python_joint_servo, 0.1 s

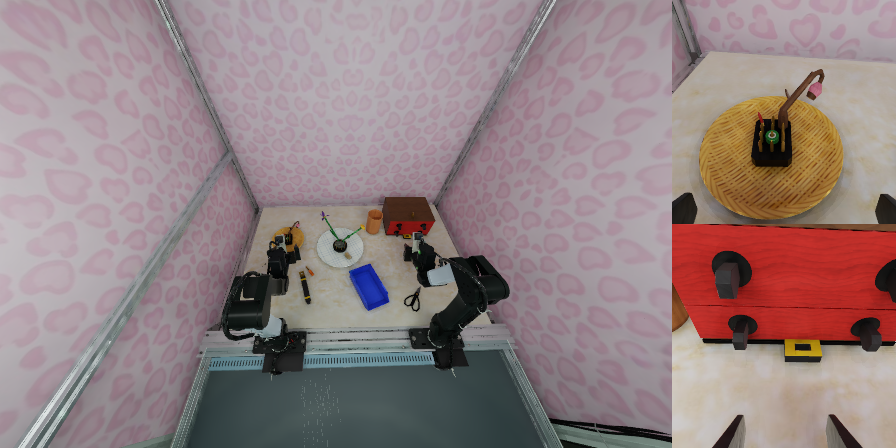R joints 4 96 23 51 6 0, 398 -296 70, 92 -5 -40, -4 -100 4, 45. L joints 1 86 18 49 -3 -4, 380 318 110, 94 7 -32, 9 -100 4, 94. Camera -134 87 887, 64 -1 -77, -2 -100 -1
right.servo_j([0.068, 1.680, 0.393, 0.891, 0.112, 0.006])
right.gripper.move(0.045)
left.servo_j([0.014, 1.494, 0.322, 0.852, -0.047, -0.071])
left.gripper.move(0.094)

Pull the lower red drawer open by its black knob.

right.servo_j([0.135, 1.816, 0.542, 0.845, 0.168, 0.070])
right.gripper.move(0.030)
